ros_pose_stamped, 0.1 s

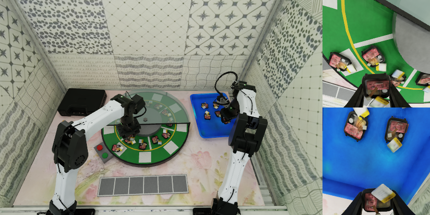R 451 -433 83, 8 5 -100, 41 -91 -2, 42. L 336 80 99, -3 2 -100, 45 -89 -3, 37. Camera -110 -61 874, 63 -1 -77, -1 -100 1
right_pose: {position: {x: 0.4505, y: -0.4332, z: 0.0830}, orientation: {x: -0.977, y: -0.208, z: -0.043, w: 0.019}}
right_gripper: {position: 0.0422}
left_pose: {position: {x: 0.3361, y: 0.0798, z: 0.0991}, orientation: {x: -0.973, y: -0.232, z: 0.014, w: 0.012}}
left_gripper: {position: 0.0372}

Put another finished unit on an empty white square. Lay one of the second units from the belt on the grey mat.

right_pose: {position: {x: 0.4445, y: -0.3929, z: 0.0859}, orientation: {x: -0.975, y: -0.218, z: -0.050, w: 0.018}}
right_gripper: {position: 0.0240}
left_pose: {position: {x: 0.3042, y: 0.0514, z: 0.1023}, orientation: {x: -0.983, y: -0.185, z: 0.002, w: 0.005}}
left_gripper: {position: 0.0185}
